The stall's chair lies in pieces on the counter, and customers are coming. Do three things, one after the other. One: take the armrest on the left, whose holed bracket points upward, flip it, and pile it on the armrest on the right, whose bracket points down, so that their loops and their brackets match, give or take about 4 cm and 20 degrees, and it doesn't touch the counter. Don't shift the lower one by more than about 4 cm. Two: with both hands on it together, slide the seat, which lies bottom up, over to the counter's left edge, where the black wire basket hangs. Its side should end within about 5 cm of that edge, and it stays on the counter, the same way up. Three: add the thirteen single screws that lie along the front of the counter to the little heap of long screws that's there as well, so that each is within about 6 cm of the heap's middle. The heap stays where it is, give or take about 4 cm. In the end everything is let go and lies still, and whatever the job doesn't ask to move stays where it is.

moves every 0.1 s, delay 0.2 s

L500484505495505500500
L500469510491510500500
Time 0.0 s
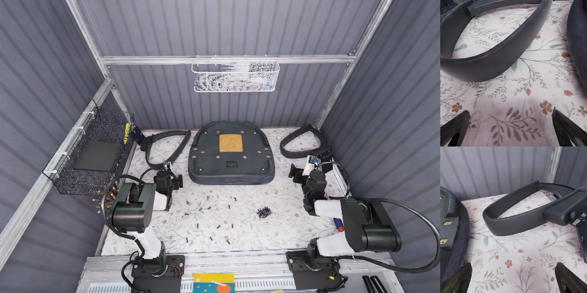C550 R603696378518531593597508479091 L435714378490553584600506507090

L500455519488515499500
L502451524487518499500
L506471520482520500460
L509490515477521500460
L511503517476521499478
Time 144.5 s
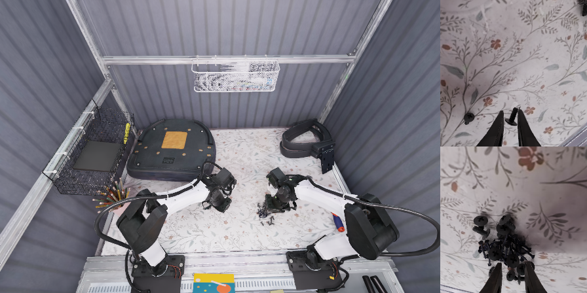C550 R558716331481598497598519495024 L506708337529596504575480437013

R492482502501498506500 L526501504495487504490
R491474502501498506500 L536501505495486504490
R490475504502498507500 L525502502496489504490
R503478504503495507510 L524503502495488505490
R518483502503492507510 L525503502494487505490
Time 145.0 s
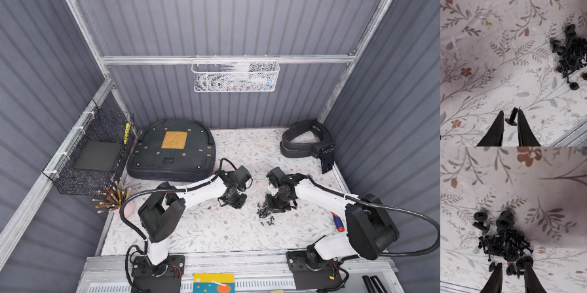C550 R559714330482598496598518495024 L521707338530595503581476447013

R528485502503489507506 L536503505494487505490
R520488501504490506500 L525504501496490505490
R520492497503487506500 L520509499495490505490
R525495496503485506500 L519513499495489505490
R533496496503485506500 L525515502495489505490
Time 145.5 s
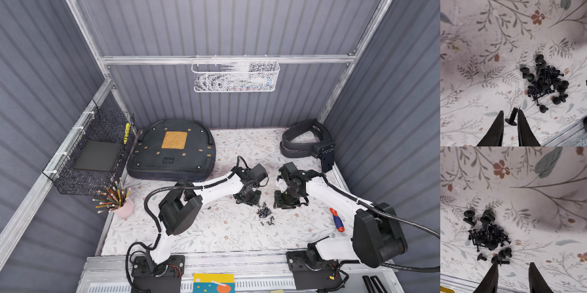C550 R568709332481598498598519499033 L535706339530595501586473457013

R536496496504484506500 L518518501496492504490
R535496496505481506500 L506519498497494505490
R534496496505481506500 L496519498498495504490
R534497496505480506500 L496517500499497504490
R534497497505480506500 L496519500499497504490
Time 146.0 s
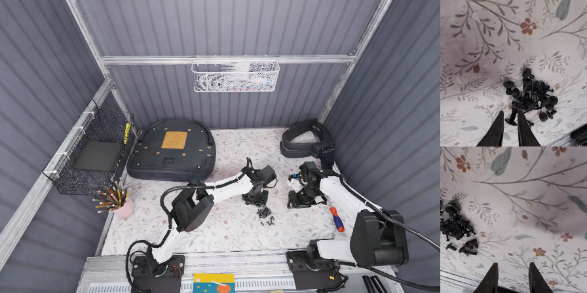C550 R585709332481598498598519509033 L543710340529596499590473465013

R533496500505481506500 L496519500499498504490
R519495503506484505500 L496517499499498504514
R506493505506487504500 L495515499499498504510
R497494504505490504500 L495501499499498504508
R496494504504494504500 L495489499499498504500
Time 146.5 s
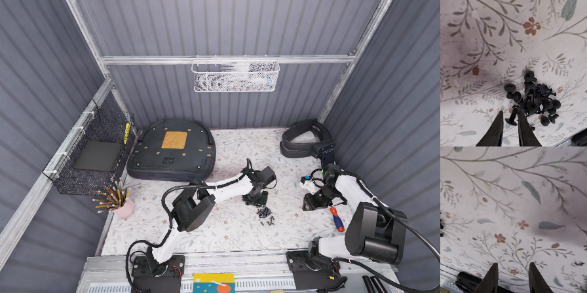C550 R599710331479598496595521522033 L543712340529596499590473466019

R496494505504496504500 L480487499500504506510
R496494505504497504500 L466488500501509507510
R496494506504498504500 L462492498502511507506
R485496500505498502500 L453491500503513507500
R473498494506499500500 L451491502504516507500
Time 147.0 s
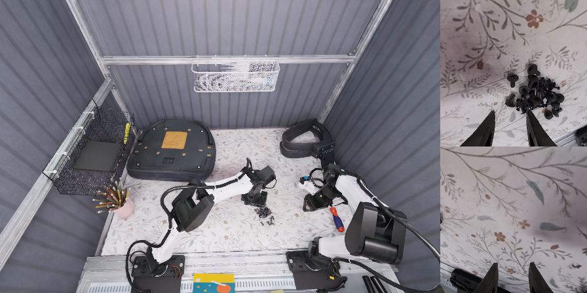C550 R599710330479598496594521528033 L539711339525597497589476462032

R469499491506499499500 L455493502503516507500
R468501489506502498500 L453495502504517508500
R470503491507504497500 L450497502504518508500
R472504492506505497500 L452498500504516509500
R471504492506506497500 L451496501504517509500
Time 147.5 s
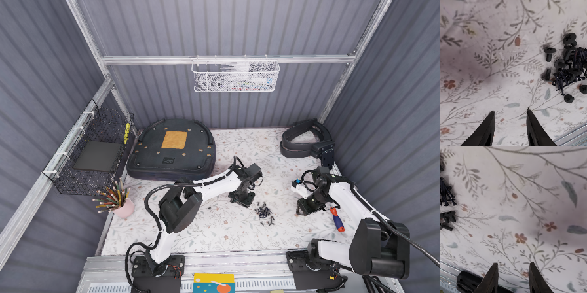C550 R590710326483598498593517534033 L525710339520598494582480447032

R470504493507507497500 L450496502505518509500
R472504493506507497500 L452498501504517509500
R472504493507508497500 L449498501504517509500
R473504495507508498500 L452498501504517509500
R474504495506508498500 L453498500504517509500
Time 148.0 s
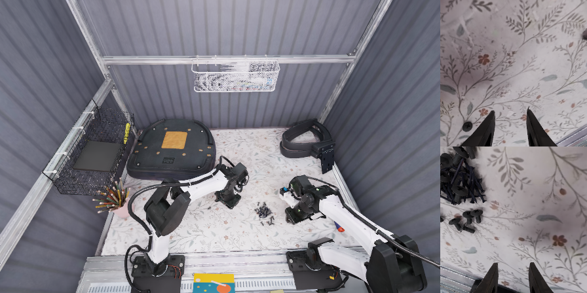C550 R578712320490600502593508536033 L509709340513599494572486431032

R482502500506508500500 L465497501503513508500
R484501501505508501500 L470500501503511507500
R484502500505507501500 L473503500502509507500
R483503498504505501500 L472505499502508507500
R485503499504504501500 L476503501502507506500
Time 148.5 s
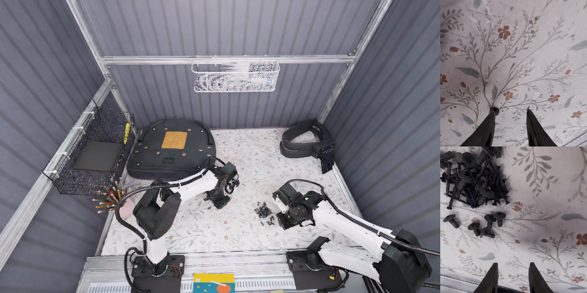C550 R570713316496600507594501534033 L499709340507600495560492420032

R487502501503505502500 L479501502503506505500
R488502501503504502500 L481501503503505504500
R488501501503503502500 L482501502503504504500
R487501501503502502500 L482501503503504505500
R487500502503502503500 L483501502502503505500
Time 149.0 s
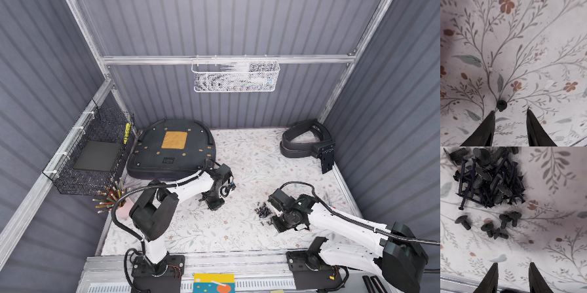C550 R566714314499600509595498532033 L493712340504600494554493416032

R489499503503502503500 L485500502502502504500
R491498505503502504500 L487499502502501504500
R492498505502502504500 L489498501502501504500
R492498505502501504500 L491498501502500504500
R492498505502501504500 L491498501502500503500
